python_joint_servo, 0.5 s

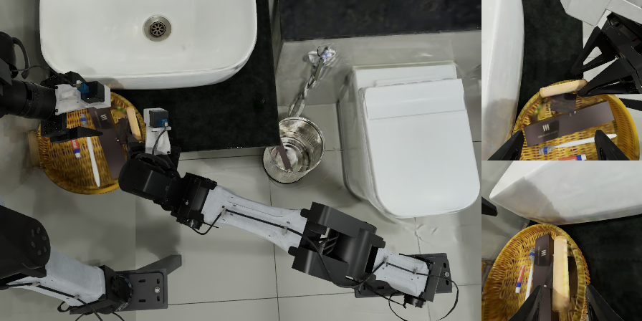R joints 67 137 103 1 31 54, 322 240 86, 74 46 -48, 19 -84 -51, 45. L joints 14 110 98 -83 32 105, 353 308 156, 5 -53 -85, -100 -3 -4, 72. Camera 127 37 837, 18 -1 -98, -5 -100 0
right.servo_j([1.177, 2.398, 1.793, 0.014, 0.535, 0.948])
right.gripper.move(0.045)
left.servo_j([0.246, 1.924, 1.708, -1.452, 0.553, 1.825])
left.gripper.move(0.072)

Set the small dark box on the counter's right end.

right.servo_j([1.173, 2.411, 1.806, 0.027, 0.514, 0.927])
right.gripper.move(0.046)
left.servo_j([0.246, 1.924, 1.708, -1.447, 0.553, 1.825])
